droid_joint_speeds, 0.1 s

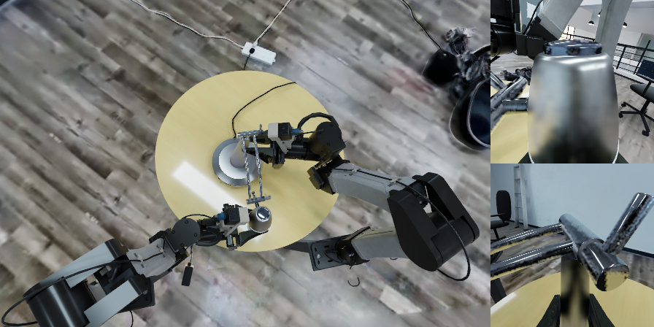R joints 19 94 33 60 -57 -3, 307 -73 186, 24 97 -2, 97 -24 3, 27. L joints -63 107 26 82 29 -12, 117 -79 139, -4 -100 2, -98 4 19, 42. Camera 97 21 775, 26 -13 -96, -18 -98 8

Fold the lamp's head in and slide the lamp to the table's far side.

[-0.03, 0.02, 0.06, -0.16, -0.09, -0.03, 1.00, 0.18, 0.27, 0.08, 0.13, 0.20, 0.75, 1.00]
